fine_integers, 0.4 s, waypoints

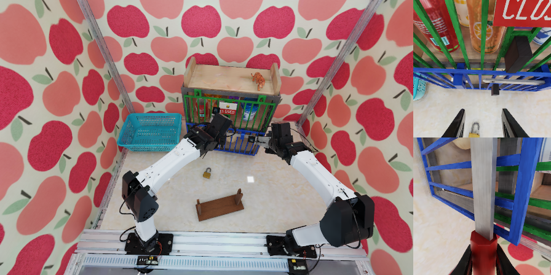R 423 -240 208, 74 -7 -67, 66 -11 74, 27. L 402 29 279, 76 -11 -64, -13 -99 1, 41. Camera -94 55 867, 62 1 -78, 2 -100 0
42317,-24036,20842,18318,15951,7487,2654,40242,2887,27881,27835,-1832,13056,4138

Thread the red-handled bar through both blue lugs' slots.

42622,-21494,20925,18412,16333,7490,0,40239,2886,27903,27817,-1825,13067,4158
